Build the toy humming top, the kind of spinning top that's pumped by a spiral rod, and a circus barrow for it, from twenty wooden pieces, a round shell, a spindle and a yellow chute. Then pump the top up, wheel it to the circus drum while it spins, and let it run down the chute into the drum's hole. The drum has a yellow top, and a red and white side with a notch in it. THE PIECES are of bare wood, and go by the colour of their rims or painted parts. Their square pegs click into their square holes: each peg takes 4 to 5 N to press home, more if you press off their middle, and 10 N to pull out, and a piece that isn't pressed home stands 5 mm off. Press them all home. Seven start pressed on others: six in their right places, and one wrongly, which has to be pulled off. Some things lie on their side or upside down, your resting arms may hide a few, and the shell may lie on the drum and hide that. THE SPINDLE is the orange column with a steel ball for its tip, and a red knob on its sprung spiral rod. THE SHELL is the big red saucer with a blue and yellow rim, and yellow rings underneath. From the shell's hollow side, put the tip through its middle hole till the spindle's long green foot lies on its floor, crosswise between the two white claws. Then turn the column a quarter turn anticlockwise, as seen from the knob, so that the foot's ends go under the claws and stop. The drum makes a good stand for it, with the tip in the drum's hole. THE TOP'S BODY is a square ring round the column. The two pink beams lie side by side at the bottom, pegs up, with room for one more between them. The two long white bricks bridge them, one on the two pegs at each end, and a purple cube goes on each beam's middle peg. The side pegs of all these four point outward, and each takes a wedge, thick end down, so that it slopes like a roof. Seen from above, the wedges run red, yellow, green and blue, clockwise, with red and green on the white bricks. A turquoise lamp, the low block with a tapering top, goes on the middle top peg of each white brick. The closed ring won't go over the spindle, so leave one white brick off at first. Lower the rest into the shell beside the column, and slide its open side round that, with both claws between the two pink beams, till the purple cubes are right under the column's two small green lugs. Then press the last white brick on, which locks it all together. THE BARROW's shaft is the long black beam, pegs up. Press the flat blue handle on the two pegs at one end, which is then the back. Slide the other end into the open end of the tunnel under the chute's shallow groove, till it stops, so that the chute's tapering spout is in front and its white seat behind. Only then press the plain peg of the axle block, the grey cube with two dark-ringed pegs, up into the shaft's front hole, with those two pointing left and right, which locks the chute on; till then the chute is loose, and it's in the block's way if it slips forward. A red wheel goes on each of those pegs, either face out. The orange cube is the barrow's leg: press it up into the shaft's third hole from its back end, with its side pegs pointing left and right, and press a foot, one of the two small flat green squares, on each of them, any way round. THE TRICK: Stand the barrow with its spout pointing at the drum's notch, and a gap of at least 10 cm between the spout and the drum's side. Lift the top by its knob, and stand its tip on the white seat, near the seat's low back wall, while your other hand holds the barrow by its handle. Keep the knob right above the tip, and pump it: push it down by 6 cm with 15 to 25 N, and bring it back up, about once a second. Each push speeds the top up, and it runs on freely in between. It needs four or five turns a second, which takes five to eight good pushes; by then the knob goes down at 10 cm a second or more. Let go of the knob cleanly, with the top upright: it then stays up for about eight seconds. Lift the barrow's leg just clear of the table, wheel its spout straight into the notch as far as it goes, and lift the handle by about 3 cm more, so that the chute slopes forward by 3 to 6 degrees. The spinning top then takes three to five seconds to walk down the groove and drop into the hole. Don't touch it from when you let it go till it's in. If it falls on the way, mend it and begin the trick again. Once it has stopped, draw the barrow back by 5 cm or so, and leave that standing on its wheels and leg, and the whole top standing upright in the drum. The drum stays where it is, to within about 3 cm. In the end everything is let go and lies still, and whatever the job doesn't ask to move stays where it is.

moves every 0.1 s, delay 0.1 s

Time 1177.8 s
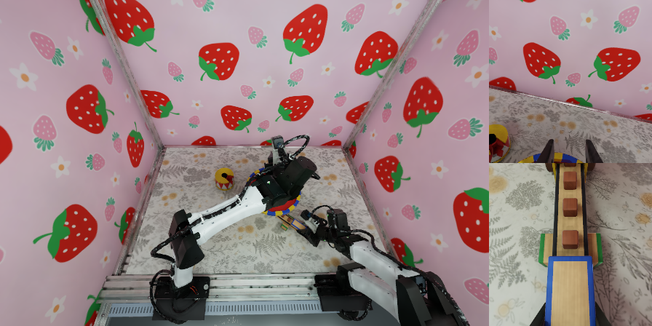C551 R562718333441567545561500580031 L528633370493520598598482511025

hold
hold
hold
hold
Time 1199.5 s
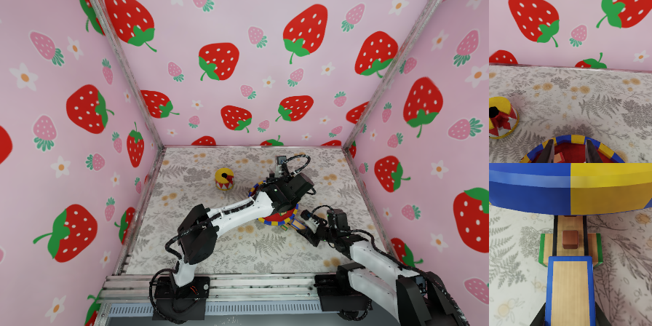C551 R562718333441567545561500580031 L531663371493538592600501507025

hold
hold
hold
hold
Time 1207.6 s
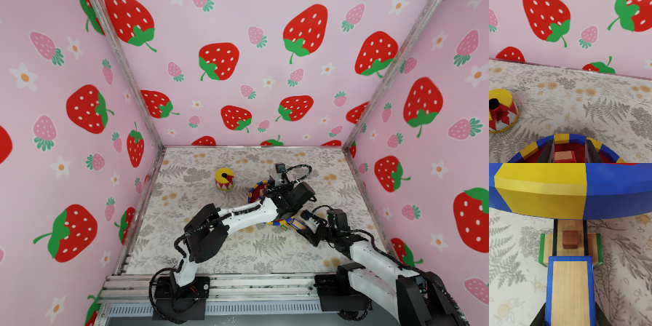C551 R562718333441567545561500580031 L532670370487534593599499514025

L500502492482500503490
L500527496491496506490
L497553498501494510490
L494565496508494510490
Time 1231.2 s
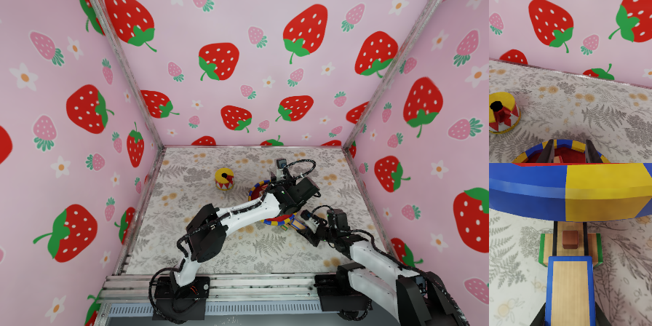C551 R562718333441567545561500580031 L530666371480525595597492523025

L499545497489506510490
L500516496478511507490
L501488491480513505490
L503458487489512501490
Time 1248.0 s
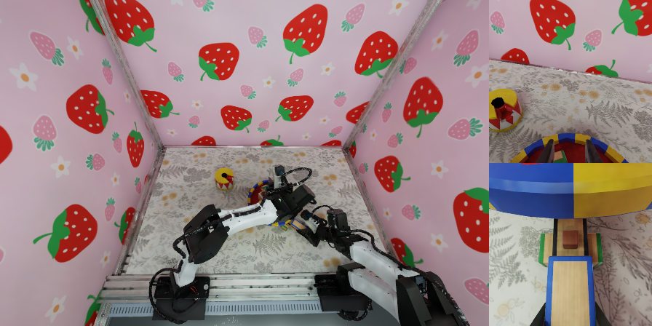C551 R562718333441567545561500580031 L531671369485532593599499516025

L504479494487506500490
L502505496482500503490
L502534500491496508490
L499562502500494513490
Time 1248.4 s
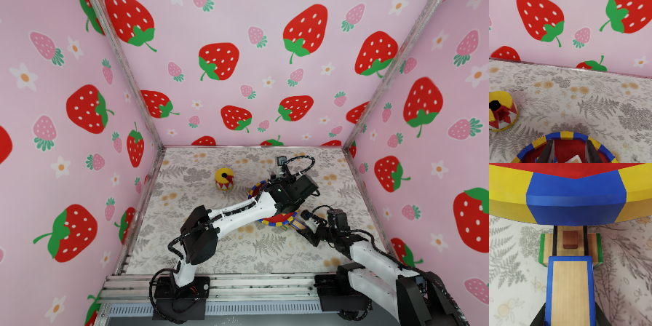C551 R562718333441567545561500580031 L533661369489539592599495513025

L496576500506495513490
L498582499507497512490
L504576498500501512490
L509571497492505514490
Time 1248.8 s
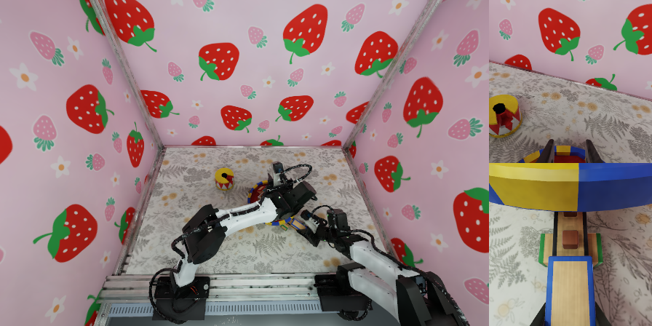C551 R562718333441567545561500580031 L528667370477520595596488526025

L512542499482512514490
L511512500476516512490
L509485495479517508490
L507457491487514501490
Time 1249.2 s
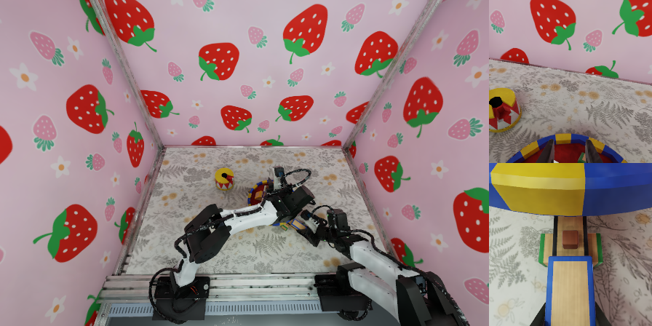C551 R562718333441567545561500580031 L531671370485531594599498517025

L502479492485507502490
L500508496481500504490
L501537500490496508490
L499563502500494513490
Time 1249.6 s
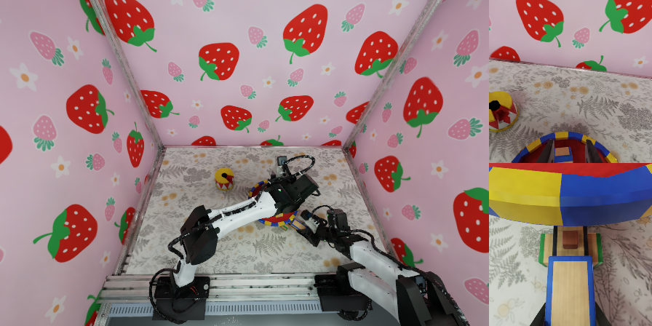C551 R562718333441567545561500580031 L533661369490539591599495513025

L496576500506495513490
L498583499507497512490
L504577497500501513490
L509571497493505514490
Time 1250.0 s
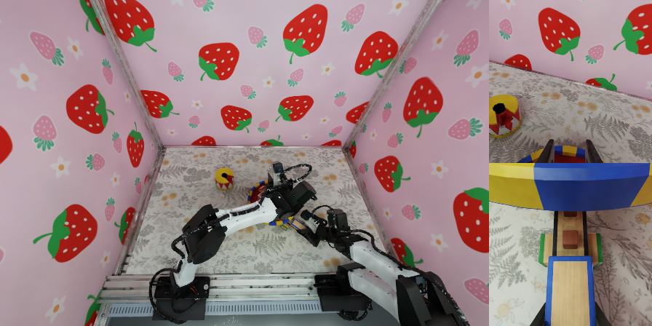C551 R562718333441567545561500580031 L528667370477520595596488526025

L512542499482512514490
L511512500476516511490
L510484496479517507490
L507457491487514501490
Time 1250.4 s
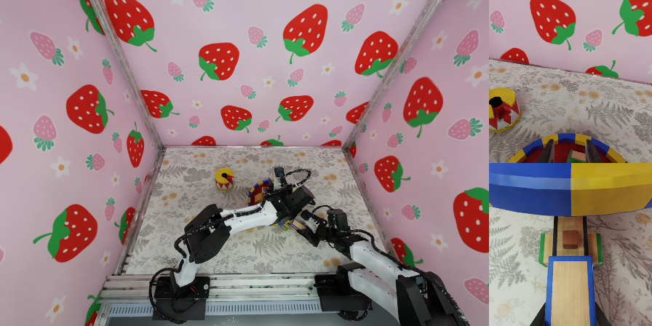C551 R562718333441567545561500580031 L531672370483529594598497518025

L502479492485507502490
L500509495481500505490
L501540499489496509490
L499565501499494514490
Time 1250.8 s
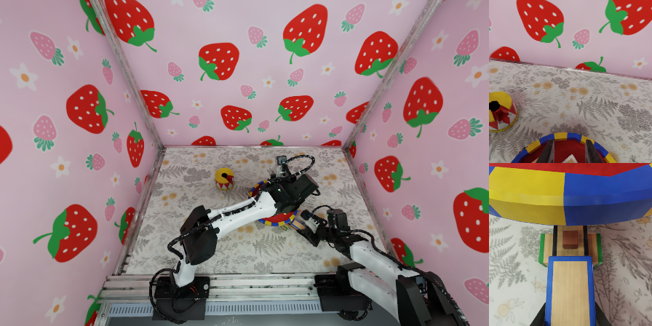C551 R562718333441567545561500580031 L533661369489539592599495514025

L496576500506495513490
L498583499507497512490
L504576498500501512490
L509570497493505514490
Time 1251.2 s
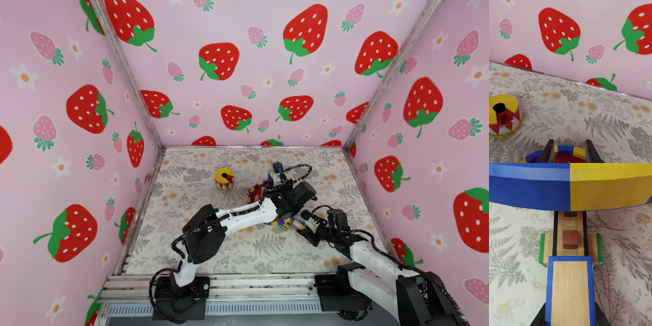C551 R562718333441567545561500580031 L528667370477520595596488526025

L512541499482512514490
L512511500476516511490
L510483496480517507490
L507456491488514501490
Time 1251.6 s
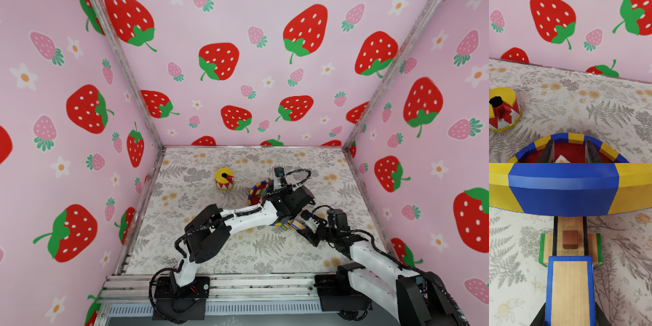C551 R562718333441567545561500580031 L531671370485531594599498517025

L501480492485507502490
L501509495480500505490
L502538500490496509490
L499564501500494513490
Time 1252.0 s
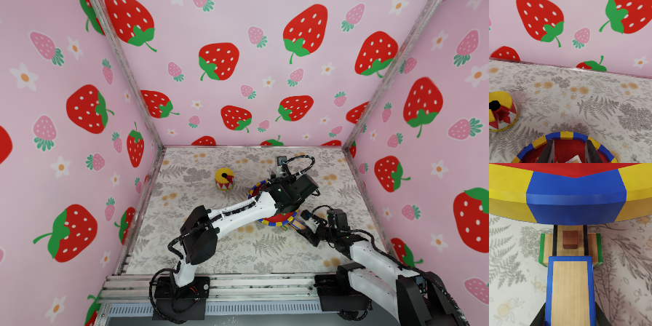C551 R562718333441567545561500580031 L533661368490538592599495513025

L495576500506495513490
L498582499507497512490
L504576498500501512490
L509546499487509512490
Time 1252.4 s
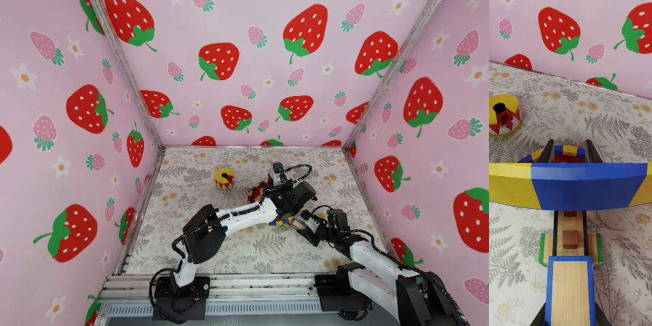C551 R562718333441567545561500580031 L528667370477520595596488526025

L512516500477516511490
L511489496479517508490
L509461492487515502490
L503482492485507502490
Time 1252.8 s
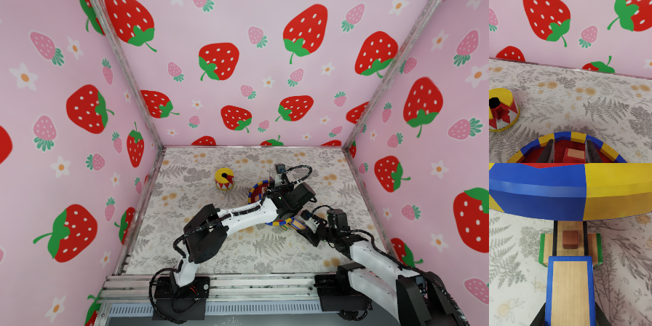C551 R562718333441567545561500580031 L531669369486532594599497515025

L500509495481500505490
L501536499490496508490
L499561502500494513490
L495574500507495513490
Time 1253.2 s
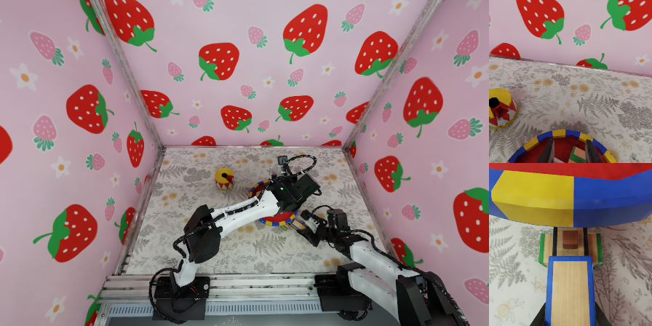C551 R562718333441567545561500580031 L532664369486536592599496516025

L498580500508497511490
L504573498501501511490
L510543499488509511490
L513514501478515510490
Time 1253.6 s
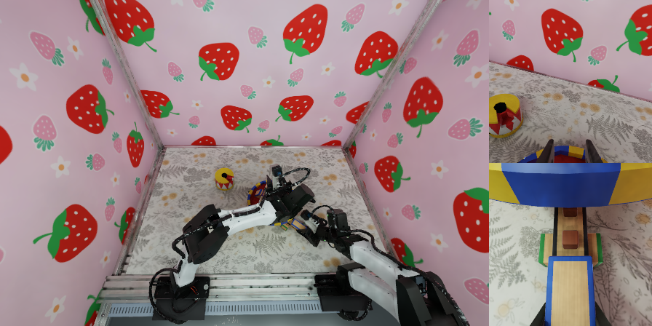C551 R562718333441567545561500580031 L529671370478522595597491524025

L514484500479516507490
L515455499486514502490
L508464498491510501490
L503481496494507503490
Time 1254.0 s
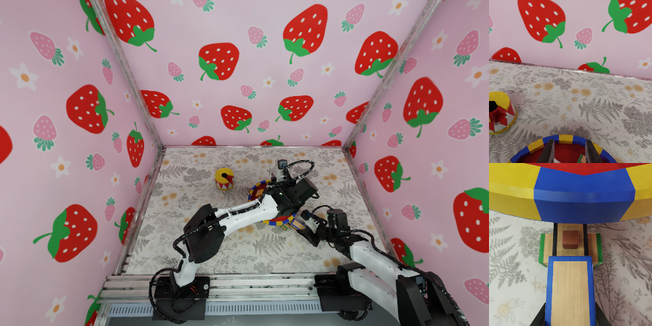C551 R562718333441567545561500580031 L533664370489534593599496513025

L500497497495504504490
L501503499496503504490
L502502500496503503490
L502501500497503502490
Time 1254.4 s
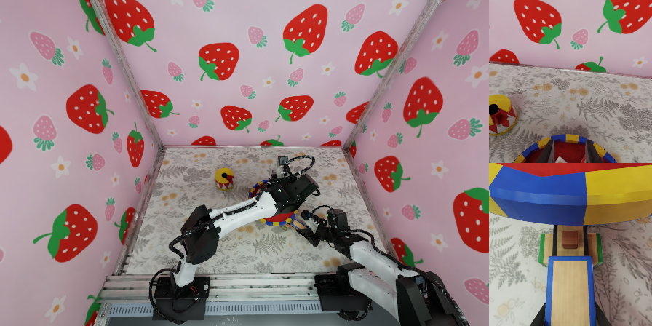C551 R562718333441567545561500580031 L533662369491537593599498510025

L502500501498502501490
L502499501
hold
hold
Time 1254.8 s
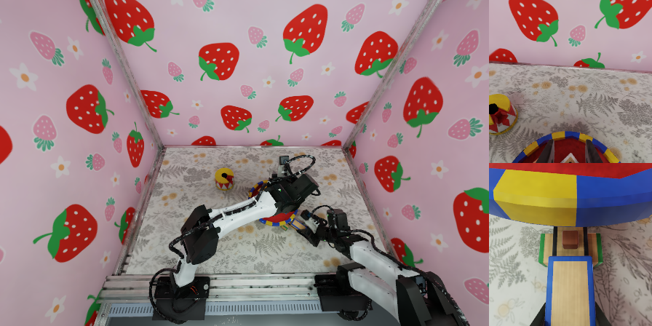C551 R562718333441567545561500580031 L534661369493538592600499508025

L500502501
L499503501
L500503501
L496518497493495503490
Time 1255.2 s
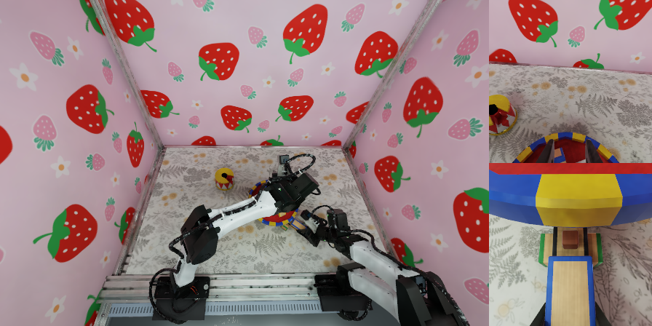C551 R562718333441567545561500580031 L533661369493538592600499508025

L493532493486491504490
L495545497495491506490
L494555499506492508490
L491558500512494508490
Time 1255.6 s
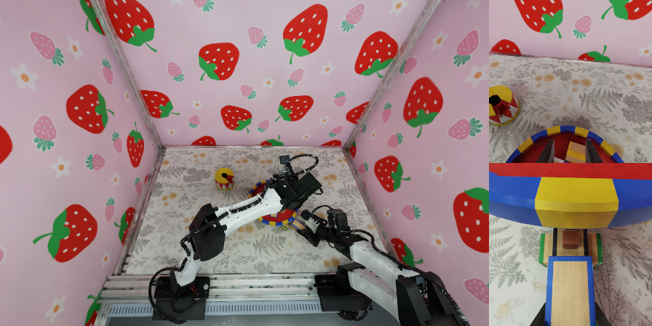C551 R562718333441567545561500580031 L533666370485539591599500516025

L493563499512497508490
L497539498498503505490
L500513496486508502490
L505486491484513502490
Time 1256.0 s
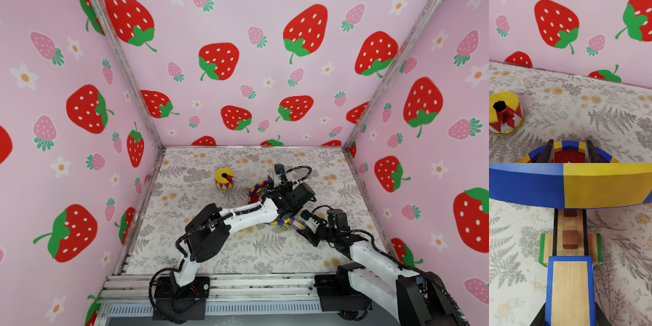C551 R562718333441567545561500580031 L530672371481529594598498521025

L507457487491512499490
L503476487490505499490
L501502489486497502490
L499530496495494505490
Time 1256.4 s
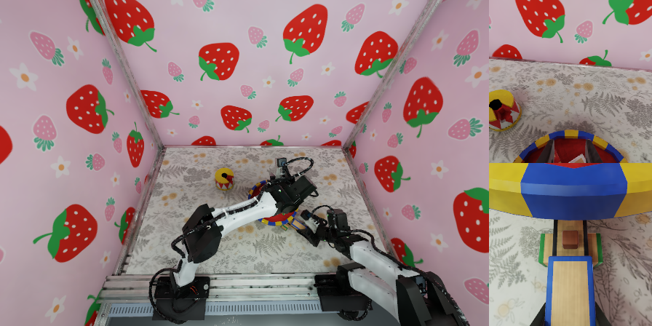C551 R562718333441567545561500580031 L532664369489540591599500513025

L500554499504493509490
L494567498510495510490
L495573498511498510490
L498544495497505507490
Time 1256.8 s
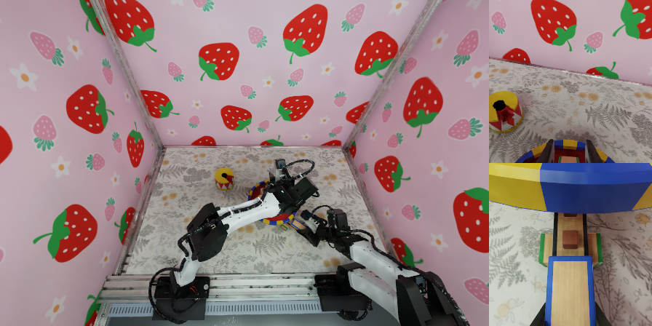C551 R562718333441567545561500580031 L530667372480529593597495523025

L502515494483510504490
L508489489482514504490
L509459485490514500490
L504481486489505501490
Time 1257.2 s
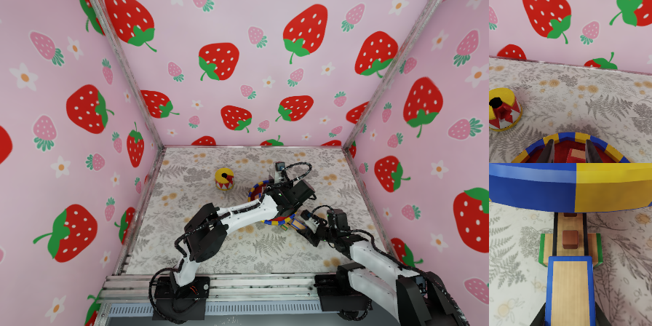C551 R562718333441567545561500580031 L531668370487537592599500514025

L501506488484498503490
L501531495494494506490
L500557499504494509490
L494569498510495511490
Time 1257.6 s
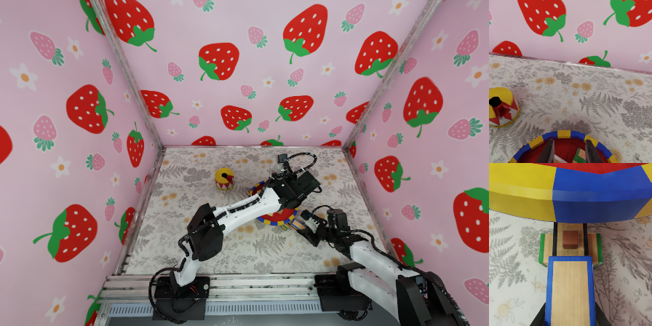C551 R562718333441567545561500580031 L532664371484538591598497518025

L496576497510498511490
L500547495496505508490
L503518493483511505490
L507491487481515505490
